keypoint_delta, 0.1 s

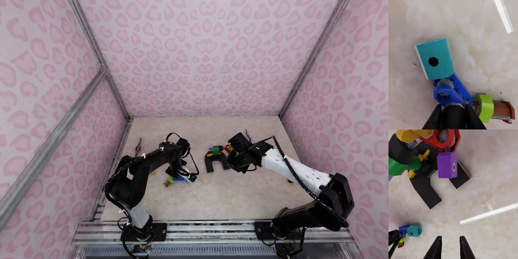R 174 731 396, -22 93 28, 81 34 -48, 20. L -99 825 393, 1 100 1, -54 1 -84, 28. Camera 872, -1 75 66, 100 1 0

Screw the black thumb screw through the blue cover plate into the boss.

R500500500504502498496499502 L499504499484500477513500520
